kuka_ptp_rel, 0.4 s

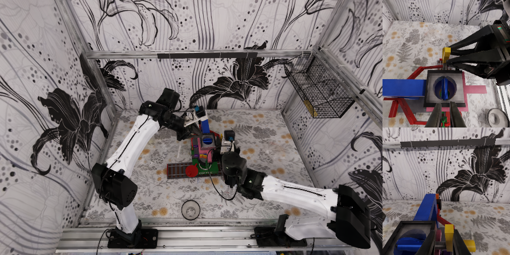R joints 59 75 47 18 53 10, 308 -62 297, 99 9 -10, 8 -100 -5, 23. L joints -23 102 110 -68 46 47, 318 26 317, 3 -78 -62, -100 -6 3, 12. Camera -129 58 897, 64 0 -77, -1 -100 -1

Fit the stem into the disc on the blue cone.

R: PTP_REL {A1 4.97, A2 -4.14, A3 -1.05, A4 -5.50, A5 3.42, A6 1.11}
R: GRIP(23.0)
L: GRIP(11.9)
